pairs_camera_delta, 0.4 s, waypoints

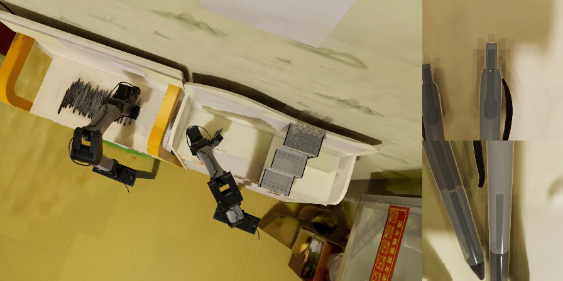R -42 58 1509, 0 12 99, 62 78 -9, 44. L -374 -140 1521, 11 2 99, 94 33 -11, 11. Camera 1508, 0 -14 -99

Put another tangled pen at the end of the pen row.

R: position x=+4 y=+4 z=+4 rotation rx=-1.2 ry=+0.4 rz=-0.1 grip=+1 | L: position x=-12 y=+1 z=+11 rotation rx=-0.5 ry=-4.0 rz=-0.1 grip=-7
